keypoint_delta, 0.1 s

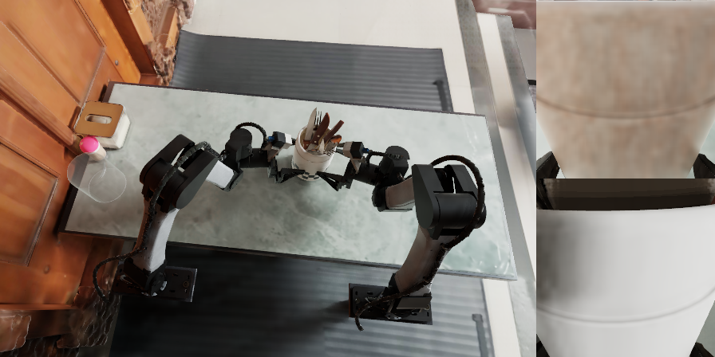R 176 822 384, -92 13 38, 39 6 92, 93. L 97 825 396, 99 12 10, 10 -4 -99, 93. Camera 897, 1 93 37, 100 -1 0

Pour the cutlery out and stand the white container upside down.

R478458486502492484484508480 L502445479496487490508503481
